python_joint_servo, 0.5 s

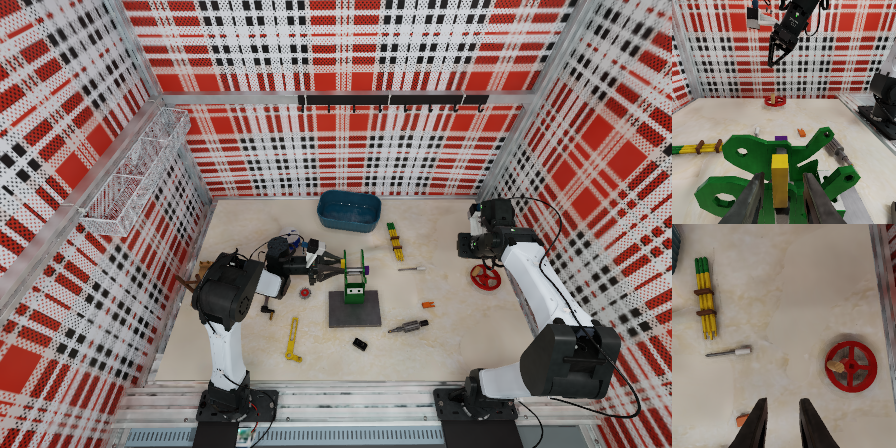R joints -4 82 72 -48 0 0, 363 -327 196, 53 -1 -85, -6 -100 -2, 22. L joints -16 115 46 67 74 2, 332 39 156, 1 -100 1, -100 -1 1, 28. Camera -125 52 895, 64 0 -77, -1 -100 0
right.servo_j([-0.067, 1.427, 1.254, -0.835, -0.006, 0.006])
right.gripper.move(0.022)
left.servo_j([-0.272, 1.999, 0.796, 1.164, 1.292, 0.036])
left.gripper.move(0.028)

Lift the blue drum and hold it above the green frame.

right.gripper.move(0.021)
left.servo_j([-0.134, 1.830, 0.746, 0.773, 1.224, 0.199])
left.gripper.move(0.044)
